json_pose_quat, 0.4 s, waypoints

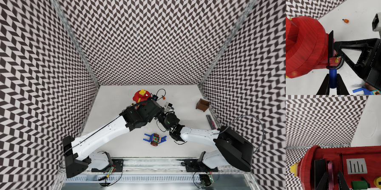R 333 7 221, 85 52 0, 0 0 -100, 17. L 278 44 256, 70 -17 -69, -46 -85 -26, 12. Camera -44 66 797, 63 1 -78, 0 -100 -1
{"right": {"position": [0.333, 0.007, 0.221], "rotation": [0.617, -0.616, 0.345, -0.348], "gripper": 0.017}, "left": {"position": [0.278, 0.044, 0.256], "rotation": [0.027, -0.878, 0.274, -0.392], "gripper": 0.012}}

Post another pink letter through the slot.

{"right": {"position": [0.322, -0.015, 0.226], "rotation": [0.621, -0.612, 0.345, -0.348], "gripper": 0.018}, "left": {"position": [0.278, 0.043, 0.257], "gripper": 0.007}}
